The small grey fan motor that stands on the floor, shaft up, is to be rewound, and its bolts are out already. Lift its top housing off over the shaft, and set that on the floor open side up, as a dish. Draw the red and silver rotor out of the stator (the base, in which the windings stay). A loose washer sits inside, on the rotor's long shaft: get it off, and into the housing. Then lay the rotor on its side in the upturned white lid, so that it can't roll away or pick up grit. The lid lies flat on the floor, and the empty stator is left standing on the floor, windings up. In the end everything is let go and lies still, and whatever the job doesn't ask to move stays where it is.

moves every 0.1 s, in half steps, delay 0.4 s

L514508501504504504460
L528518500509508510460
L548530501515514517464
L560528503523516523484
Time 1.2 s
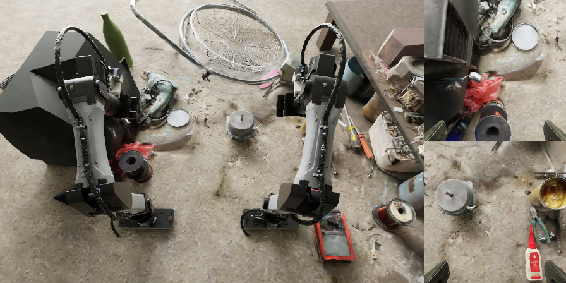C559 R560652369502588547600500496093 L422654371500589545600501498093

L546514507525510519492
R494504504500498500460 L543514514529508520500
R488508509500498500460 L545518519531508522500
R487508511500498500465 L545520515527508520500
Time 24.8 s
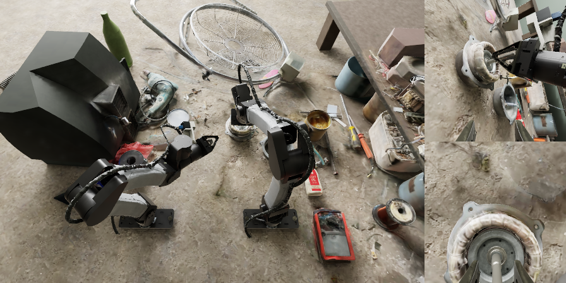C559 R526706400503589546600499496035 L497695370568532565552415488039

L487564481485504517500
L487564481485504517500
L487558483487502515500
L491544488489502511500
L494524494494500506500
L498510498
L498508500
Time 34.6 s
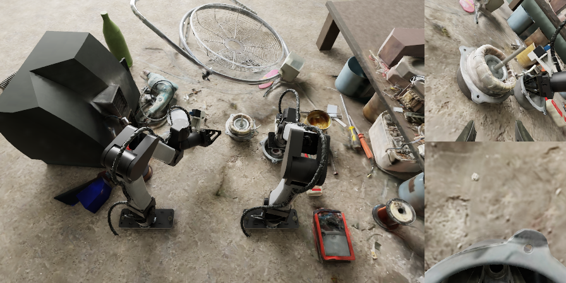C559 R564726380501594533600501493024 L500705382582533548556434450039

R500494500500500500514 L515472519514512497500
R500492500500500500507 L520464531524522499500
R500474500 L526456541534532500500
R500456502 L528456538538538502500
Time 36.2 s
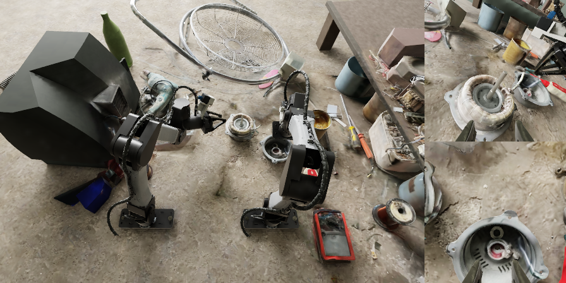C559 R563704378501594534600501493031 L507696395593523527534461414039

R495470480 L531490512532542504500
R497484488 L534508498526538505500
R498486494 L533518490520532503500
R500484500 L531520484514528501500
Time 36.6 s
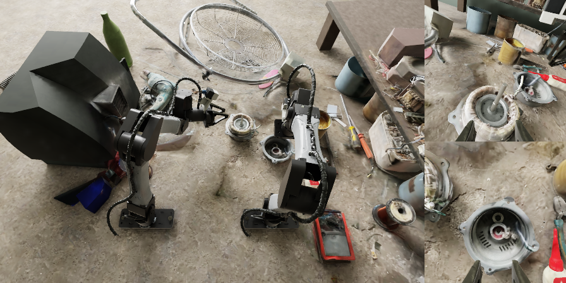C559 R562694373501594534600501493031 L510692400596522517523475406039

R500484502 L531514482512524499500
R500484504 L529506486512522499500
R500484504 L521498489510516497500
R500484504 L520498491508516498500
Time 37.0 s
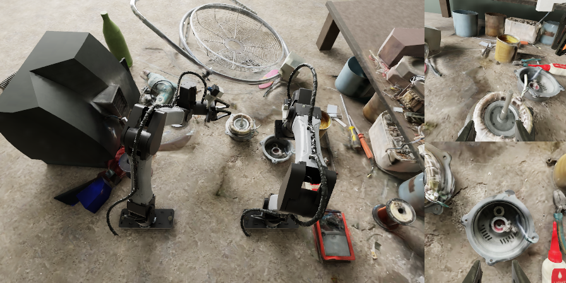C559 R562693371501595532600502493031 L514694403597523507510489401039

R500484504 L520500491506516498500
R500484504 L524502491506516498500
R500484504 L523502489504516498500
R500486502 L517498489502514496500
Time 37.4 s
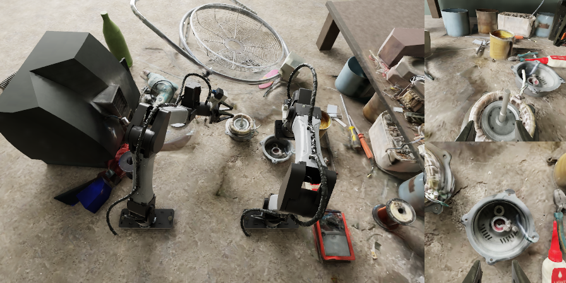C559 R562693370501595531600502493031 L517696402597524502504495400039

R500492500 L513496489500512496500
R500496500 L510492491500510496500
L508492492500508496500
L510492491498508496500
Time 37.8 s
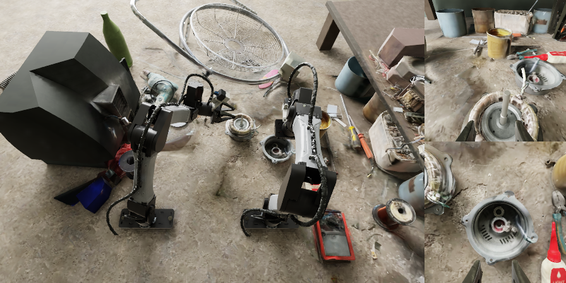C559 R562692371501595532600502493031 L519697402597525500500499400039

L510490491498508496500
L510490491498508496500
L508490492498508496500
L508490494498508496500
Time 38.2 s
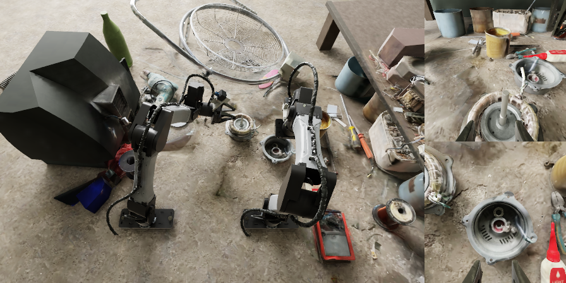C559 R562691371501594533600501493031 L519698401597525499499500400039

L510490491498508496500
L510490491498508496500
L508490494498508496500
L510490493498508496500
L510490493498508496500
L510490493498508496500
L510490493498508496500
L510490493498508496500
L508492494498506496500
L504498492
L502500494
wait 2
L516514491
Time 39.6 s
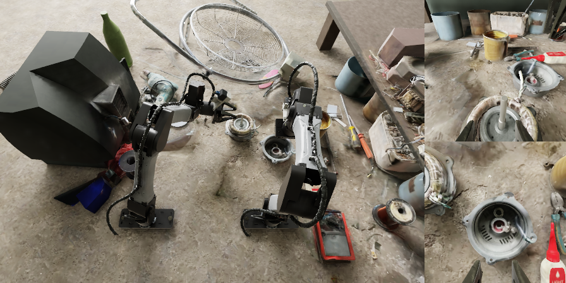C559 R562691371501594533600501493031 L520697401597524497497500400039

L529524484500502500500
L545532481
L549534485
L546528495
L542520506500492502500
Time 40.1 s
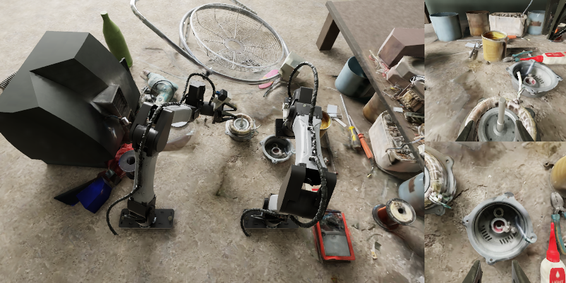C559 R562691371501594533600501493031 L521697400597523495495500400039

L527510513502492502460
L515500517504492500460
L505496514502494500483
L504496496498500498494
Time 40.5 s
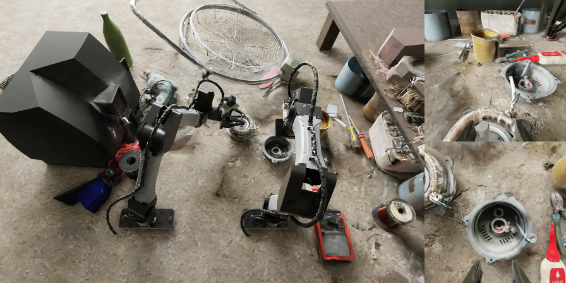C559 R562691371501594533600501493031 L529702396597524491491499400039

L504496496498500498494
L504496496498500498494
L502474498502500496494
L500450500508500494494
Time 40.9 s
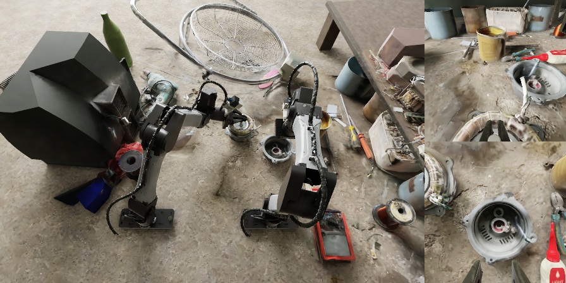C559 R562691371501594533600501493031 L531703398597525496495501400007

L500452498508500494494
L500454498508500494494
L500454498508500494494
L500454498508500494494
L500454498508500494494
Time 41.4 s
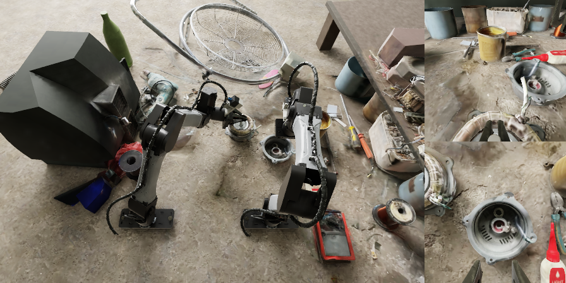C559 R562691371501594533600501493031 L531703398597525496495500400007

L500454498508500494494
L500454498508500494494
L500456498508502494494
L502456500510502493494
L502456500510502493494
L506420504517506487494
L508386506527510480494
L508358506525510481494
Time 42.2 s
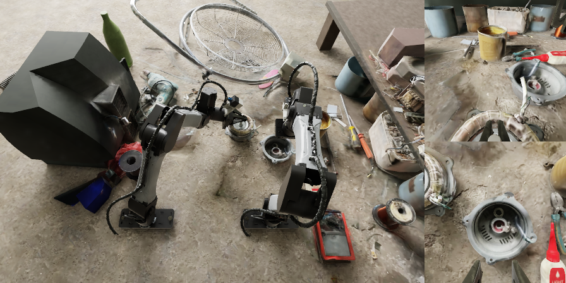C559 R562691371501594533600501493031 L531703398597525496496499400007

L508330504525510481494
L508338504525510481494
L506330502527510480494
L504332500523508485494
L500332498519508487494
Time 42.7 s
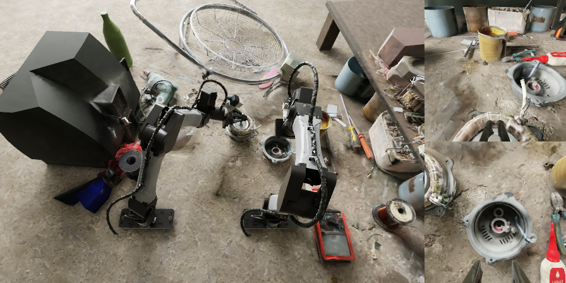C559 R562691371501594533600501493031 L531700398597526496497498400007

L500356498521508487494
L498350496523508485494
L482376499524506497494
L468394506527506509494
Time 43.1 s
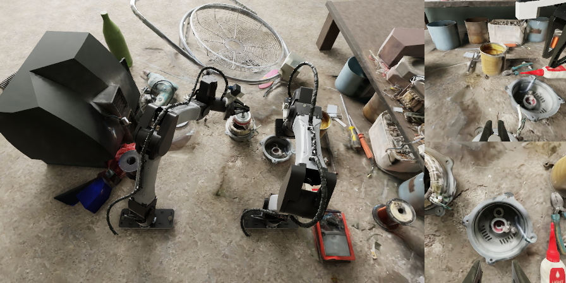C559 R562691371501594533600501493031 L532686399597524496496500400007

L451422511531506520494
L433450520534504530494
L419482527534502540494
L415508527531502546494
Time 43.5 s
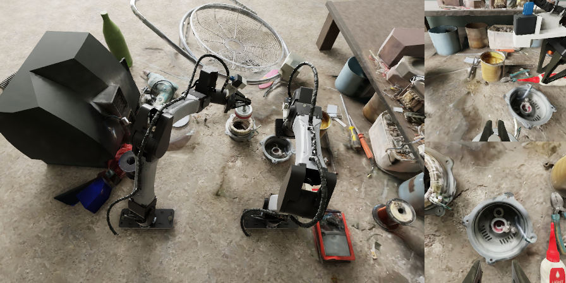C559 R562691371501594533600501493031 L532676399596526495495499400007

L417530525527504551494
L421556524521506553494
L421570524517506555494
L419570525515504555494
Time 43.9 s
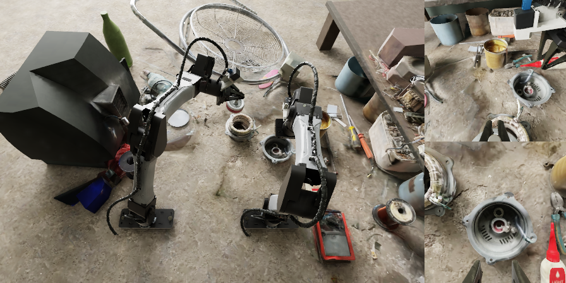C559 R562691371501594533600501493031 L523671402591542498494508400007

L415560527517504555494
L415550529519504553494
L416548533521504553494
L414552533521504555494
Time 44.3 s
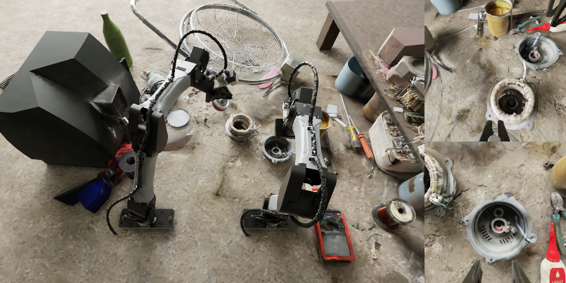C559 R562691371501594533600501493031 L512678405576565502491514401007

L410558535519504557494
L408560537519506557494
L428544532514506543494
L424544532514506543494
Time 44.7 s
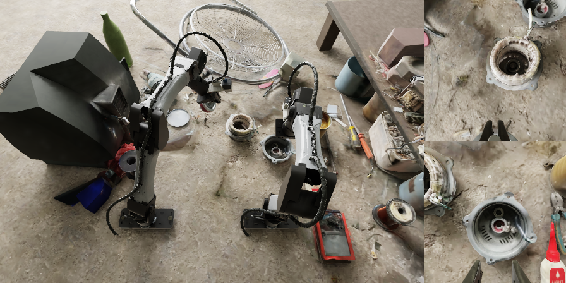C559 R562691371501594533600501493031 L501686408557582507487517402007

L418550531515506547494
L431542526512504541494
L421554524513504547494
L413554529515504551494
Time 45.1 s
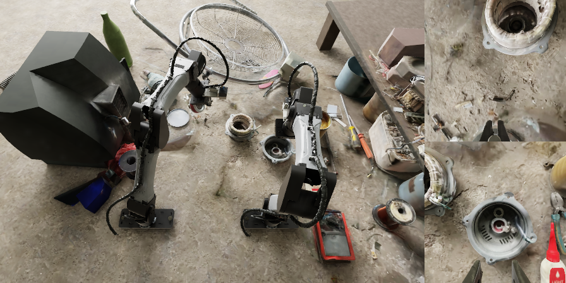C559 R562691371501594533600501493031 L491694411537592512482519404007

L425544528512504543494
L424536530514504543494
L424530534516504543494
L422538532515504545494
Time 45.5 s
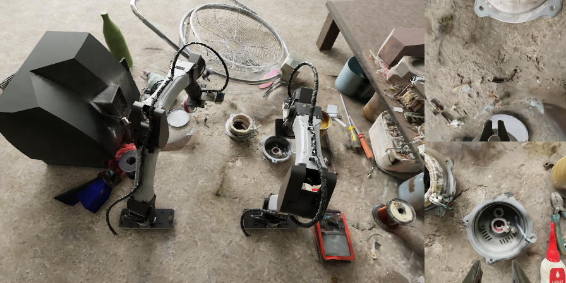C559 R562691371501594533600501493031 L484700412521597515477520405007

L431526524512502539494
L435518526512502535494
L439514525512502533494
L439512525510502533494
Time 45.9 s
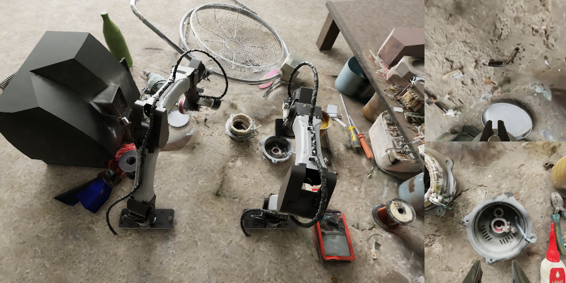C559 R562691371501594533600501493031 L477707414507598519473520406007

L441510523510500533494
L441510521510500531494
L441514519508500532494
L445510515506502530494
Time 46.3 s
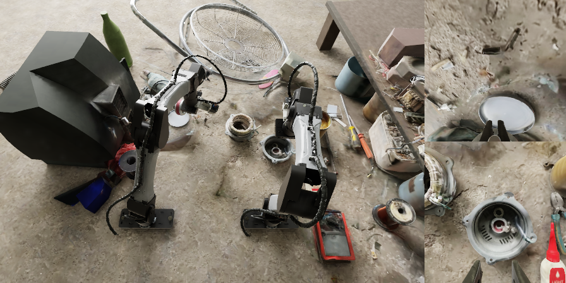C559 R562691371501594533600501493031 L473711415498598521471520407007

L447504517506500530494
L445506519508500530494
L447506517506500528494
L451506515503500526494
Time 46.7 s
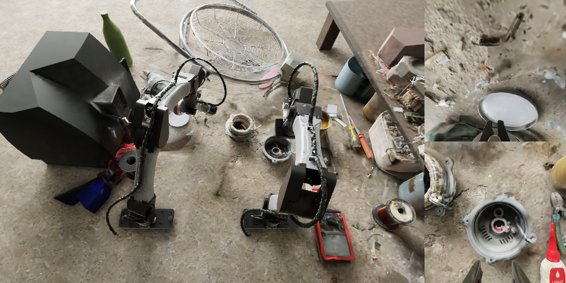C559 R562691371501594533600501493031 L470713416493597524469520407007

L455500513503500524494
L457500514503500524494
L457500514503500524494
L457500512503500524494
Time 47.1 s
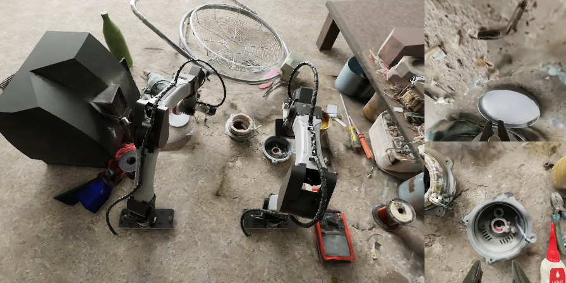C559 R562691371501594533600501493031 L469714417490596525469521407007

L457500512503502524494
L459500512503502524494
L459500512503500522494
L459500512503500522494
L459500512503500522494
L457506512503500524494
L455512511503500524494
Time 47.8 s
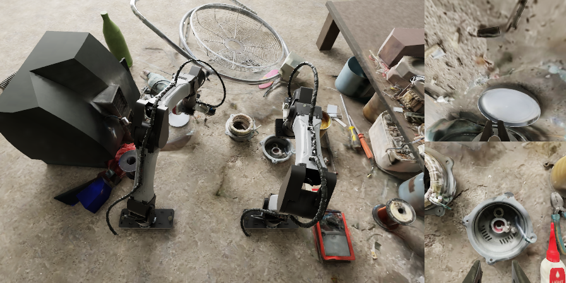C559 R562691371501594533600501493031 L468714417489596525468521407007

L453516511501500526494
L453518511501500526494
L453516513501502526494
L453520511501502526494
L451524511501500526494
L450526509499500526494
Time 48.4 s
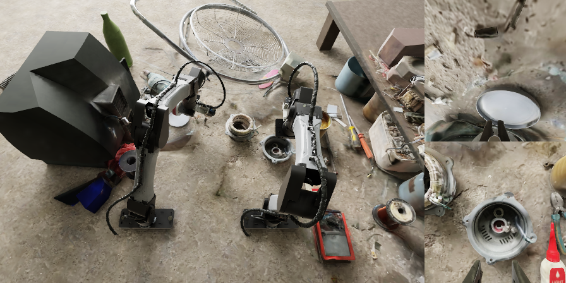C559 R562691371501594533600501493031 L468715417488596525468521407007

L451522511501500526494
L451522513502500528494
L451524511502500528494
L451522511502500528494
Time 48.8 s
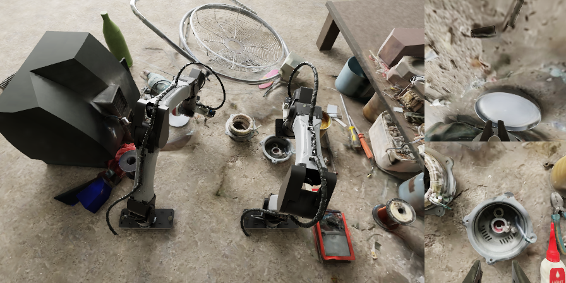C559 R562691371501594533600501493031 L468717417488596526467520408007

L451524511500500528494
L451526511500500528494
L453524511499502526494
L452524509501502526494
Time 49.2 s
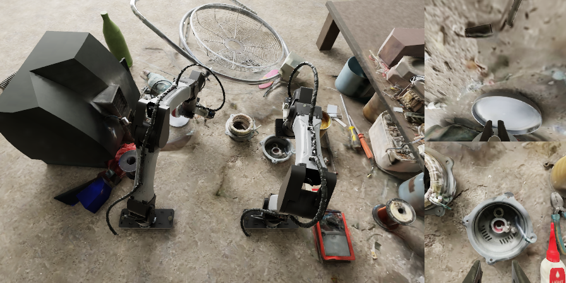C559 R562691371501594533600501493031 L467719417486596526467520408007

L452522509501502526494
L452520509501500524494
L453520511501500524494
L455522513501500524494
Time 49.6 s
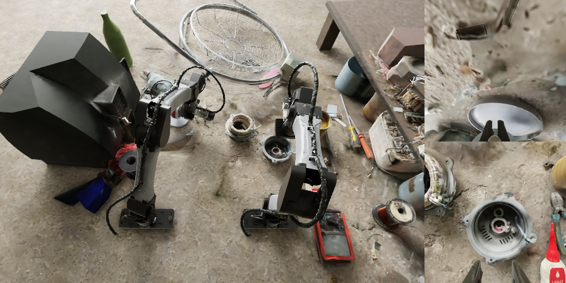C559 R562691371501594533600501493031 L466722417485596525467519408007

L455524511501500524494
L454526509501500524494
L454528509499500524494
L454526509499500524494
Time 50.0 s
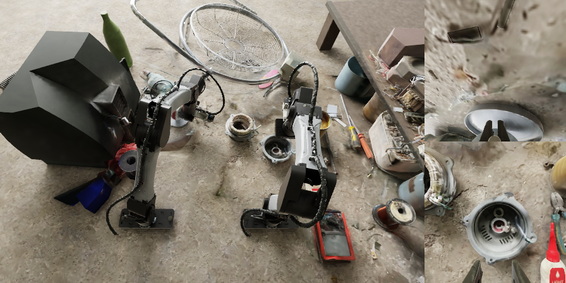C559 R562691371501594533600501493031 L466724417485596525466519408007

L454530509499500524494
L454538509499500524494
L454540509499500524494
L454544509499500524494
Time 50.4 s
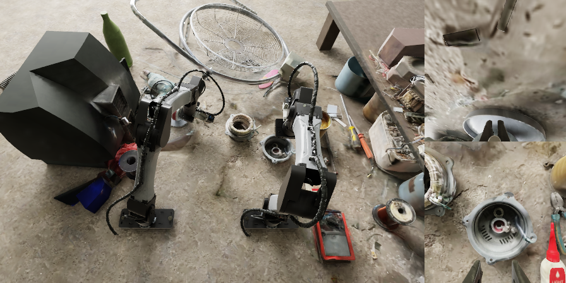C559 R562691371501594533600501493031 L466725417485595526466519408007

L500500500500500500494
hold
hold
L494502502
L492502502500500502529
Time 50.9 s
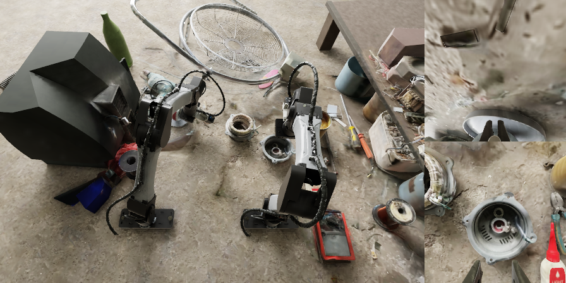C559 R562691371501594533600501493031 L466726417484595526466520408007

L494502500500500502529
L492502498498500502521
L487506491494500506500
L485510485492500506500
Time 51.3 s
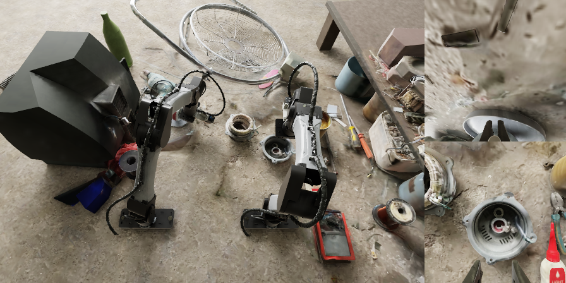C559 R562691371501594533600501493031 L466726417484595527466520408010

L485510485492500506500
L483484481492500506500
L484460473490500509500
L482436465488500505500
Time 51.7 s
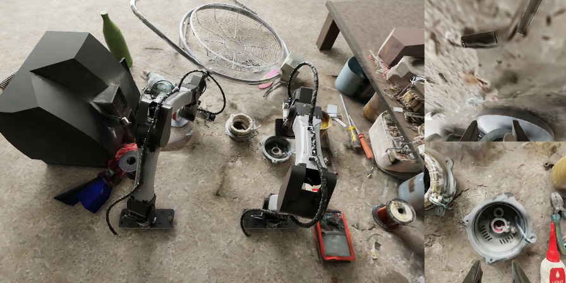C559 R562691371501594533600501493031 L467725419486594530467524409034

L482422459488502503500
L479412441481504489500
L474408425475506477500
L471418419472510474500
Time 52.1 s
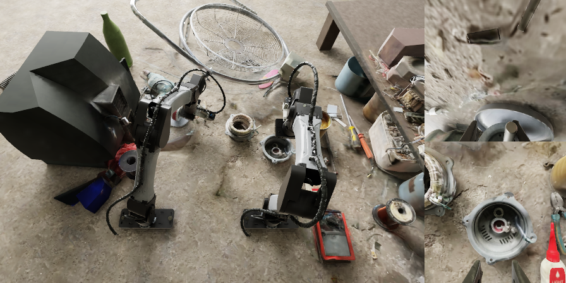C559 R562691371501594533600501493031 L467721419486594531467525409034

L470428424472510474500
L481466439475510483500
L491498452476510493500
L494518466478508501500
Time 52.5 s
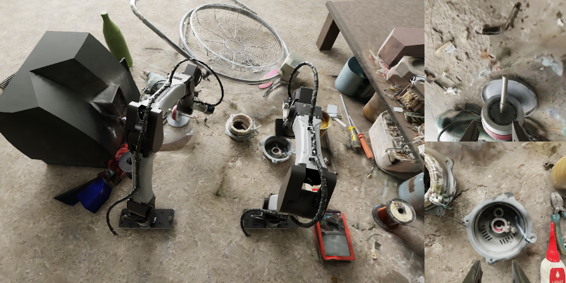C559 R562691371501594533600501493031 L467705414496595530468527409034

L492522472482506505500
L491520478484504507500
L489520481484504507500
L487522481484504507500
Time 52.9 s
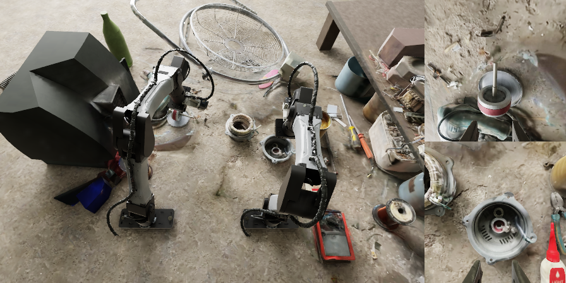C559 R562691371501594533600501493031 L465696408508596526470527409034

L487522483486504507500
L489522483486504507500
L489522483486504507500
L487522483486504507500
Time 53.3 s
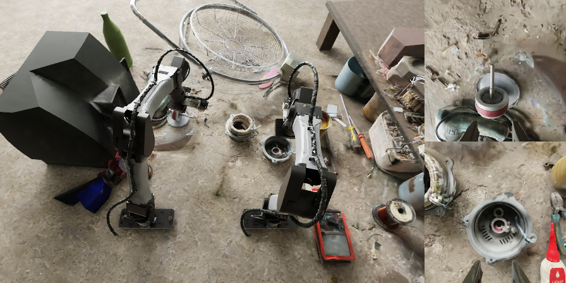C559 R562691371501594533600501493031 L465695407509597524469526408034

L487522483486504507500
L489522483486504507500
L489522483486504507500
L489522483486504507500
L487522483486504507500
L487522483486504507500
L489522485486502507500
L489520487488502507500
L489520489488502507500
L491520490490502505500
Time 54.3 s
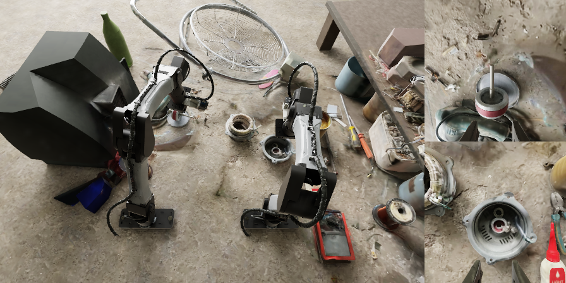C559 R562691371501594533600501493031 L466695407509597524468525409034

L491520490490502505500
L491520490490502505500
L489520491488502507500
L491520490488502507500
L492520492490502505500
L492522492490500505500
L492524492490500505500
L491526490490500505500
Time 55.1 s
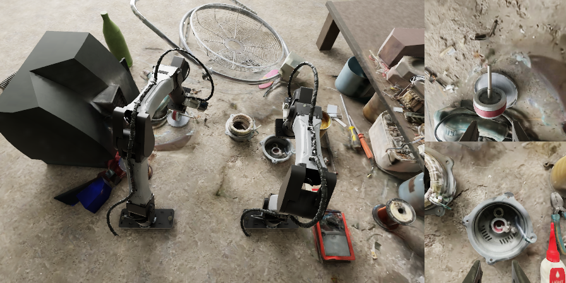C559 R562691371501594533600501493031 L465695407509597523468525409034

L491526490490500505500
L491526490490500505500
L491526488488500505500
L491526488488500505500
